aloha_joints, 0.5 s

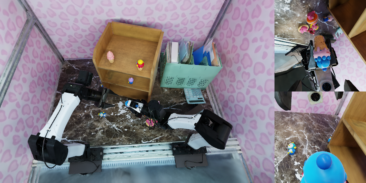R joints 52 84 28 43 -7 -20, 240 35 169, 50 84 -23, 85 -43 30, 34. L joints -15 78 72 -64 49 -80, 237 111 245, 1 -78 -62, 83 -34 45, 55. Camera -110 2 972, 47 -2 -88, -6 -100 -1
[-0.266, 1.361, 1.253, -1.118, 0.849, -1.393, 0.60, 0.910, 1.474, 0.497, 0.745, -0.125, -0.344, 0.37]

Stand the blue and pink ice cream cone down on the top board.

[0.277, 0.805, 0.671, -0.893, 1.293, -0.984, 0.61, 1.096, 1.187, 0.808, -0.087, 0.421, -0.054, 0.00]
